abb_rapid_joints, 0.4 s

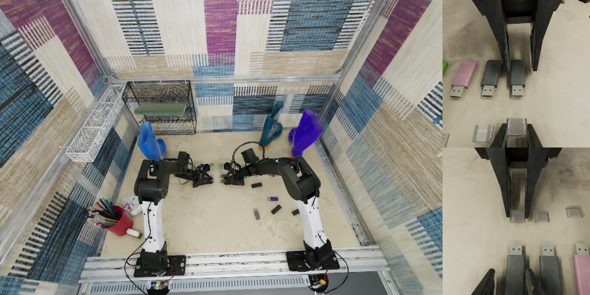R joints 26 129 80 -10 -49 -49, 377 23 19, -5 82 -56, 100 2 -6, 29. L joints -8 126 73 -24 58 75, 383 106 16, -1 -86 -51, -100 1 2, 17. Camera -120 53 896, 64 -1 -77, -3 -100 -1
T_ROB_R: MoveAbsJ [26.0,128.9,79.5,-9.8,-49.1,-49.1], vmax, fine, tool0;
T_ROB_R: g_MoveTo 29.1;
T_ROB_L: MoveAbsJ [-8.4,126.3,73.4,-24.5,58.2,75.4], vmax, fine, tool0;
T_ROB_L: g_MoveTo 16.9;

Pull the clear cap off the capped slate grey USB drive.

T_ROB_R: MoveAbsJ [24.9,109.7,59.6,2.1,-42.1,-36.3], vmax, fine, tool0;
T_ROB_R: g_MoveTo 49.8;
T_ROB_L: MoveAbsJ [-7.7,126.2,74.0,-25.3,58.3,75.4], vmax, fine, tool0;
T_ROB_L: g_MoveTo 7.8;
